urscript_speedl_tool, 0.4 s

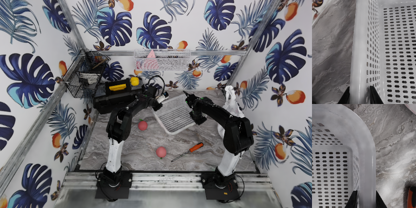R 289 771 488, 28 95 17, 47 2 -88, 21. L 30 767 629, 48 77 43, 50 17 -85, 26. Camera 878, 0 77 64, 100 0 0

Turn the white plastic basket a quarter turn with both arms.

speedl(in_tool([-0.067, 0.045, -0.006, -0.19, 0.00, 0.51]), a=5) # right
rq_move(208) # right
speedl(in_tool([0.042, -0.022, 0.066, -0.34, 0.11, 0.40]), a=5) # left
rq_move(195) # left
